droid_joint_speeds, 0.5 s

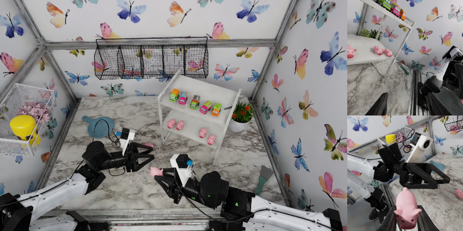R joints 71 40 33 1 7 20, 121 -20 293, 44 89 -12, 83 -46 -33, 26. L joints -32 70 28 42 48 -31, 220 24 256, 18 -98 0, -85 -16 50, 52. Camera -122 -61 893, 63 -1 -77, -1 -100 0

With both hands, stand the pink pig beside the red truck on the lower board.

[0.07, -0.09, -0.04, -0.04, 0.03, -0.41, 0.75, -0.10, -0.04, -0.01, -0.04, -0.01, 0.40, 0.41]
